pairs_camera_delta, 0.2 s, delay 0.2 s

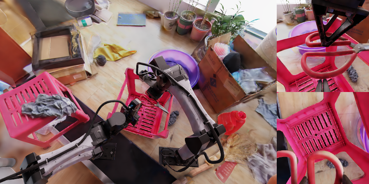R 76 6 734, -21 28 94, 64 -68 35, 45. L 7 74 724, 65 -49 57, 72 63 -28, 0. Camera 1001, 2 -43 -90

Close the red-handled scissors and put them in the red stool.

R: position x=+0 y=+0 z=+0 rotation rx=+0.1 ry=-0.1 rz=+0.0 grip=-45 | L: position x=-8 y=+3 z=-9 rotation rx=+0.3 ry=+0.2 rz=-0.2
